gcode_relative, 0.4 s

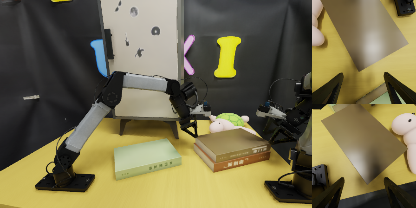R 181 -394 105, 19 58 -79, 95 -31 -1, 89. L 227 -102 109, -7 -49 -87, -99 15 -1, 89. Camera -411 -2 414, 96 12 -26, 11 -99 -5

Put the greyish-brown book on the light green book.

T1 G91 G1 X5.5 Y-4.7 Z0.5 A-0.1 B-0.1 C0.7 S90.0
T2 G91 G1 X0.2 Y-3.6 Z-0.5 A0.1 B-0.1 C0.5 S90.4
